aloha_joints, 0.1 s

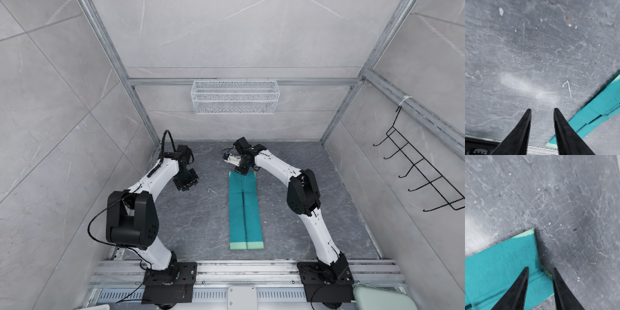R joints 35 140 126 -53 -1 -33, 465 21 64, 31 22 -93, 89 -41 20, 34. L joints -7 99 76 -60 3 -39, 335 262 103, 10 -8 -99, 54 -83 12, 33. Camera -47 64 799, 64 0 -77, 0 -100 0
[-0.120, 1.727, 1.323, -1.056, 0.057, -0.675, 0.35, 0.618, 2.450, 2.199, -0.928, -0.009, -0.575, 0.36]

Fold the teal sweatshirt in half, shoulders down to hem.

[-0.095, 1.698, 1.319, -1.058, 0.006, -0.706, 0.36, 0.639, 2.482, 2.254, -0.951, 0.007, -0.618, 0.36]
